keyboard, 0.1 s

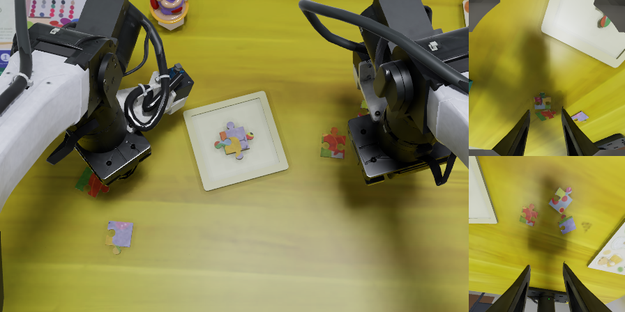R 159 775 240, 0 100 0, 96 0 29, 45. L -157 819 264, 0 100 -3, 62 -3 -79, 45. Camera 853, -1 95 31, 100 2 0

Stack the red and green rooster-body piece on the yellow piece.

-
